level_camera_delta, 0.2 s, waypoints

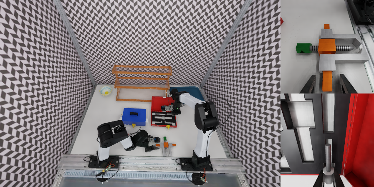R 272 863 498, 0 100 0, 7 0 100, 15. L 112 894 251, 85 52 1, 1 0 -100, 41. Camera 908, -1 77 64, 100 1 0

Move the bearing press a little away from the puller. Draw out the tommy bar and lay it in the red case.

R500500500500500500485 L500500500500500500460
